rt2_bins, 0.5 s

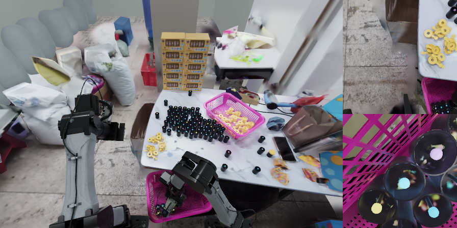R 129 12 -146, -18 9 -98, 53 85 -1, 27. L 276 276 318, 50 1 -87, 0 -100 0, 92. Camera -96 19 846, 68 2 -74, 3 -100 0

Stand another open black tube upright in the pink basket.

0 128 128 128 128 128 128 210 128 128 128 128 128 128 0
